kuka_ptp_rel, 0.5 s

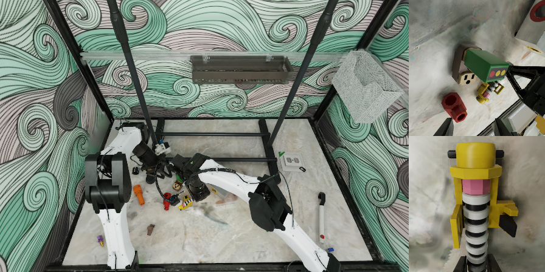R joints 55 145 128 -74 0 -66, 288 92 30, 1 0 -100, 87 50 1, 17. L joints 1 123 98 -83 31 18, 346 221 97, -26 -53 -81, -14 -81 57, 38. Camera -52 74 844, 63 -1 -78, -1 -100 1

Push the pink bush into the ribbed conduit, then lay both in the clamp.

R: PTP_REL {A1 0.00, A2 -0.03, A3 -0.06, A4 0.06, A5 0.00, A6 -0.01}
R: GRIP(0.0)
L: GRIP(38.1)
